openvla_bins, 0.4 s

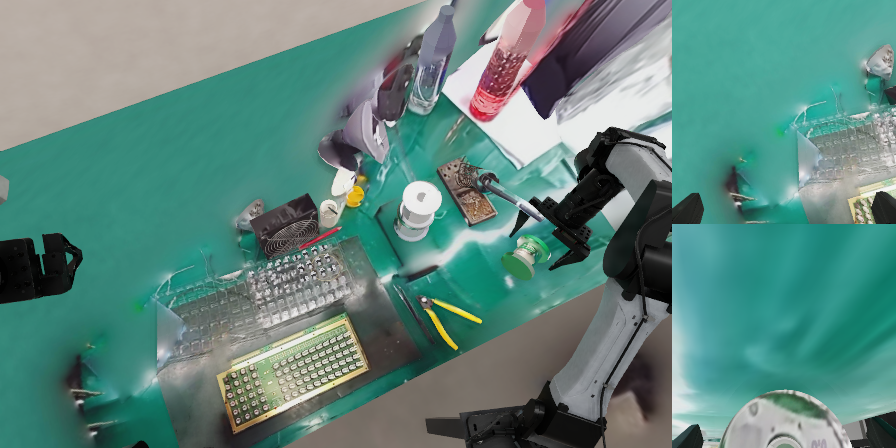R 393 48 844, -38 67 64, 68 67 -30, 93. L -372 47 525, -6 -7 100, 99 -13 5, 94. Camera 817, 0 -42 -91

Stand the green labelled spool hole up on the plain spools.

128 128 128 128 128 128 255 128 128 128 128 128 128 255
